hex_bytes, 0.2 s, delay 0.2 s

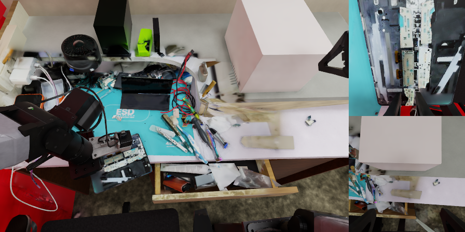R 325 243 247, -5 88 48, 100 1 9, 92. L -176 523 138, 12 99 4, 37 -1 -93, 22. Camera 553, 4 88 47, 100 -5 0

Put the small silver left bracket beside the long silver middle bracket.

8008008008008008000008806D97E17CC7A19A9B2A
